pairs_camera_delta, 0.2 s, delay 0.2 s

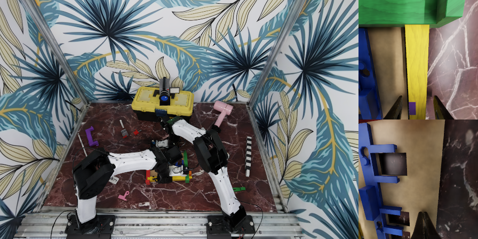R -46 195 961, -15 74 66, -6 -67 74, 0. L -59 296 879, 13 60 79, 5 79 -61, 40. Camera 898, 2 -62 -79

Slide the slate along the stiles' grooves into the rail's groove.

R: position x=+31 y=-51 z=-8 rotation rx=+1.2 ry=+0.1 rz=+1.1 grip=+1 | L: position x=-1 y=-11 z=-12 rotation rx=+0.2 ry=+0.3 rz=-0.2 grip=+1
